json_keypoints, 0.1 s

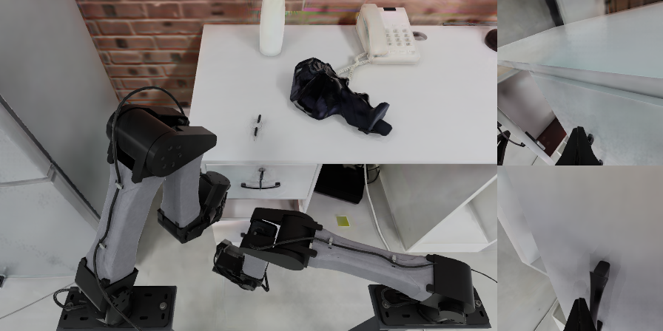R 263 20 66, 83 -17 -54, 53 -7 84, 0. L 318 129 295, 77 -16 -62, 58 -22 78, 0. Camera -126 58 1002, 60 -1 -80, -1 -100 1
{"right": {"points": [164.1, 40.0, 130.0, 258.2, 20.4, 57.3, 268.8, 19.0, 74.2]}, "left": {"points": [226.0, 148.4, 368.6, 324.3, 127.2, 302.4, 312.6, 131.6, 286.7]}}

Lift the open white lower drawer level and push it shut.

{"right": {"points": [182.9, 29.8, 148.6, 281.0, 3.4, 84.0, 290.0, 1.1, 101.7]}, "left": {"points": [226.0, 148.3, 368.6, 324.3, 127.2, 302.3, 312.6, 131.6, 286.7]}}
